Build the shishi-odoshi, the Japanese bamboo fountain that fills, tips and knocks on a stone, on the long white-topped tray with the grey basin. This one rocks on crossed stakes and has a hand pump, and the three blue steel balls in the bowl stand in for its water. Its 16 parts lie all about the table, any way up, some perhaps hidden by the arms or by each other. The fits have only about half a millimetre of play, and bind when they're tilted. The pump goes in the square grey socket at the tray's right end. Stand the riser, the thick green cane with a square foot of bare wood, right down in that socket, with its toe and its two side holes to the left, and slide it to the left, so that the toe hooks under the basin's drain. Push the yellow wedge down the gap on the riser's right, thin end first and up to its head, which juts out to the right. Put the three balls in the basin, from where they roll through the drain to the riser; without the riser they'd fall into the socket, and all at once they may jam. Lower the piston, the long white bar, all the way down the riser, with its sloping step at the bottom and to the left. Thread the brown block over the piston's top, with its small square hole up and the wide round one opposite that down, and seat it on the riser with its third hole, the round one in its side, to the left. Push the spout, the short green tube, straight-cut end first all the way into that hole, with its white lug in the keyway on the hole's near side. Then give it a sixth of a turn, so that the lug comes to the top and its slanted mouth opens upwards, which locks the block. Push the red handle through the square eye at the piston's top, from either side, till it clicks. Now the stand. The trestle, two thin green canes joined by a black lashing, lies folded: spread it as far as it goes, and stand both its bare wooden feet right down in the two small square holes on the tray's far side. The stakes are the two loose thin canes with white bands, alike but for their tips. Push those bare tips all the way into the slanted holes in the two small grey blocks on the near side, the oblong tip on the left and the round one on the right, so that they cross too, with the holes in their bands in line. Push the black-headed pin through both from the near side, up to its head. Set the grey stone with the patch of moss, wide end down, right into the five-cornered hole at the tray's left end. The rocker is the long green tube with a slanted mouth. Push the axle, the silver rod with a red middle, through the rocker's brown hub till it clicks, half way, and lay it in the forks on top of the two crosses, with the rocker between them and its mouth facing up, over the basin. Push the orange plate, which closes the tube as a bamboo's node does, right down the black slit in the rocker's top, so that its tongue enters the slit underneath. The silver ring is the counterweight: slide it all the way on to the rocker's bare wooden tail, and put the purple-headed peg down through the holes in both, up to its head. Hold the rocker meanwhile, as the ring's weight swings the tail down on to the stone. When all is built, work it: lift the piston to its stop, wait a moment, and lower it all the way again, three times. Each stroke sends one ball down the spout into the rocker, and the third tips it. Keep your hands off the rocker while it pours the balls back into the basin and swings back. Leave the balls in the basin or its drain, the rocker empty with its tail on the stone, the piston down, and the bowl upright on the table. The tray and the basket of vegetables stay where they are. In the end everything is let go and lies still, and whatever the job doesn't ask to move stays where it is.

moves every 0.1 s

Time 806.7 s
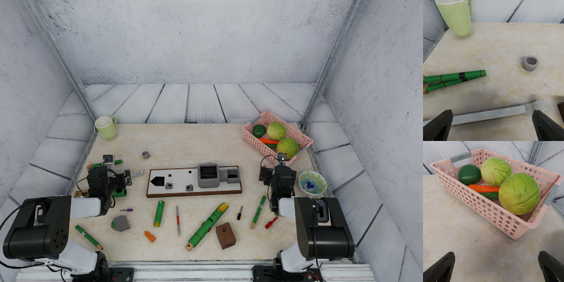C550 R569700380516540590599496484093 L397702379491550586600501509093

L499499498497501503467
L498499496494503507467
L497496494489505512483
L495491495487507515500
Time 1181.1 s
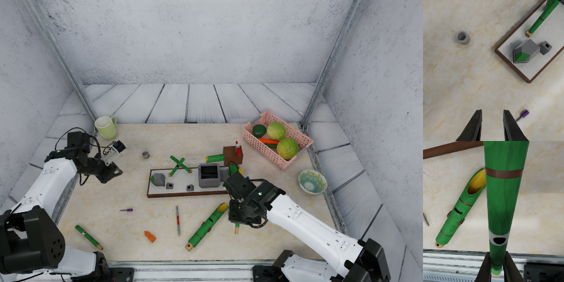C550 R522690320483596521598519494013 L410682367531587538574504432026

R484478503518499505490 L531509506495523501500
R473479510523497507490 L538511511494527501500
R468481521526498510490 L541514511493528501500
R466488534528502510490 L539514507493527500500
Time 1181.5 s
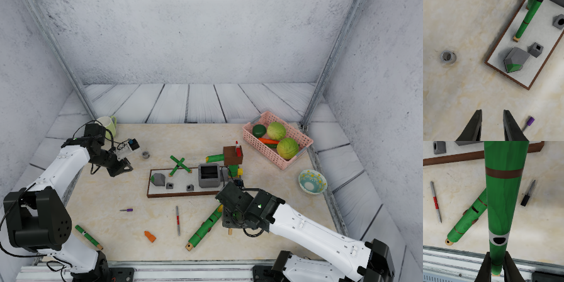C550 R515687319477591534597523506013 L420685373535589527555504417026

R464492542528504510490 L537513505493525500500
R467491542525505510490 L530510501494521499500
R465490544525506511490 L530510501493520499500
R463487545526506512490 L531511501493521499500
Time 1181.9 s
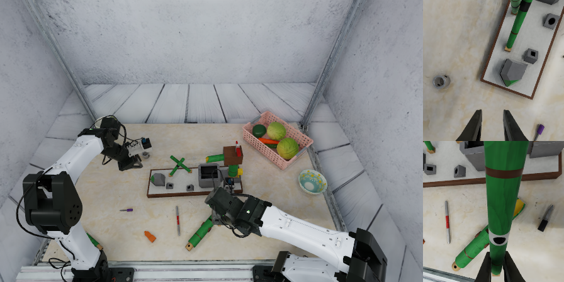C550 R506691327473583549596525510013 L429688378538591518537503407026

R465486542525505511490 L530511500492520498500
R464485543526507512490 L531513499492520498500
R462484544527508513490 L531512498491520498500
R464483541525507513490 L530511497492519498500
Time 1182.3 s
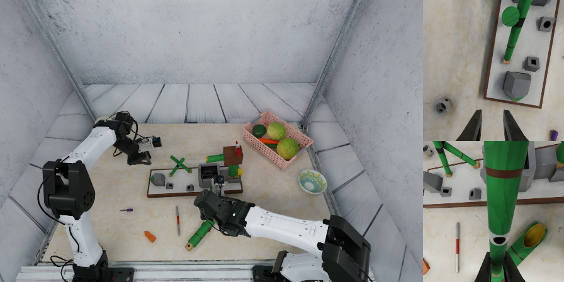C550 R496694336471572563595528512013 L437691384539592509519502402026

R464482542525508514490 L528511495491518498500
R464479543526510515490 L525511492491516498500
R465478541525510514490 L521509491491514498500
R465479540524511514490 L515507487491510498500
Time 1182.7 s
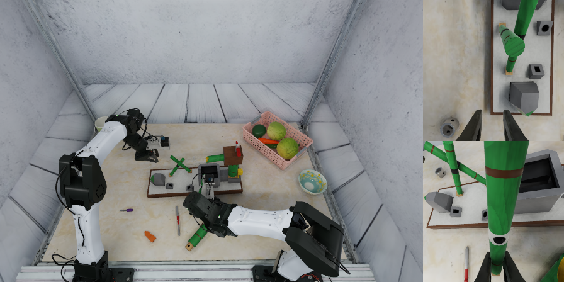C550 R486698345471559575594532512013 L443693387539592503505500400026

R464475542524512516490 L510505484491506498500
R465471540524512516490 L507504483492504498500
R462467541524512518490 L507504485493503498500
R462465541524513519490 L507504486493502498500
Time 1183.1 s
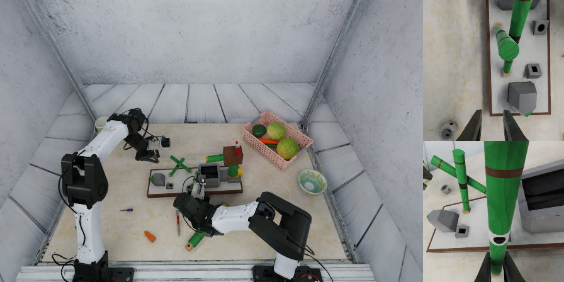C550 R476701355474545585593536510013 L443693386539592500503499400026

R466466537522513518490 L507504486493502498500
R472469533520513516490 L507504488494502498500
R478469527518512515490 L505504492495501498500
R483471523515510513490 L502503495497501499500
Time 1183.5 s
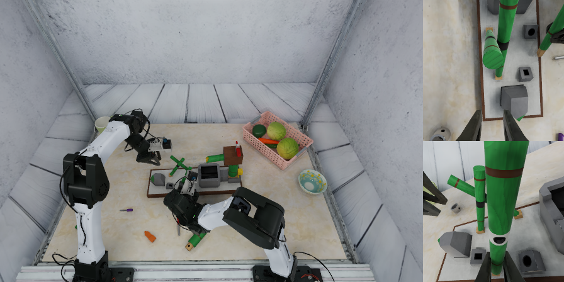C550 R467701363477532592590543507013 L445694384541591495501494400026

R487476517512508511490 L500502498
R490481513509507509490
R491484510508506508490
R492486508507505507490
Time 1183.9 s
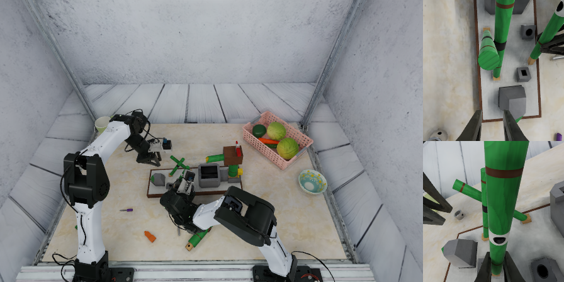C550 R464701365479527594589545507013 L445694383541591494501493400026

R493487507506504507490
R493487507506504506490
R493487507506504506490
R493487507505504506490
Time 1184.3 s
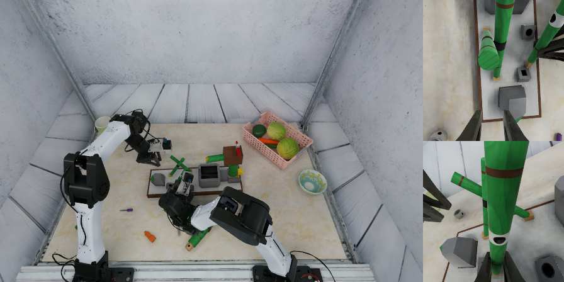C550 R463703365480526595589546506013 L445694383541591494501493400026

R495485507505504506490
R495486506504503506490
R496486506504502506490
R496486505504502506490
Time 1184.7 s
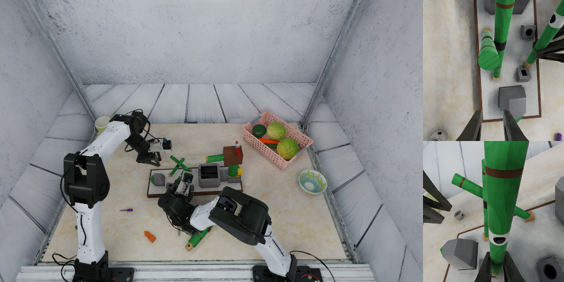C550 R463703365481525595589546506013 L445694383541591494501493400026

R496486505504502506490
R496486505504502505490
R497487505504502505490
R499489504503502503490
